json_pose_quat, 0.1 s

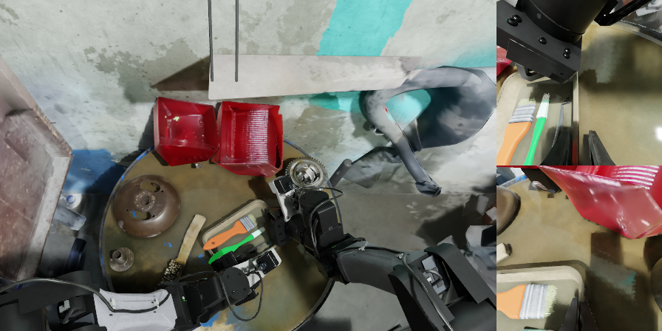R 320 -105 37, 59 54 -60, 55 -81 -20, 2. L 203 -71 38, 58 -59 -56, -80 -53 -27, 21. Camera -3 -22 855, 48 -4 -88, -1 -100 3
{"right": {"position": [0.320, -0.105, 0.037], "rotation": [0.214, -0.866, -0.221, -0.394], "gripper": 0.002}, "left": {"position": [0.203, -0.071, 0.038], "rotation": [0.107, 0.745, -0.472, 0.459], "gripper": 0.021}}

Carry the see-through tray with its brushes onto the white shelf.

{"right": {"gripper": 0.000}, "left": {"position": [0.205, -0.069, 0.036], "rotation": [0.108, 0.749, -0.468, 0.457], "gripper": 0.020}}
